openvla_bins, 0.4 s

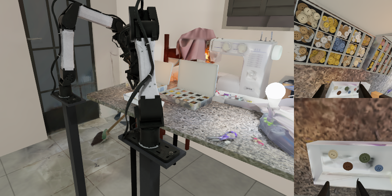R -57 -48 1036, -3 88 47, 69 36 -63, 31. L -65 -196 1189, 49 84 25, 83 -35 -43, 40. Camera 391, 0 -94 -35

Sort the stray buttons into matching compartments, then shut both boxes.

123 130 130 127 125 126 84 128 128 128 128 128 128 111
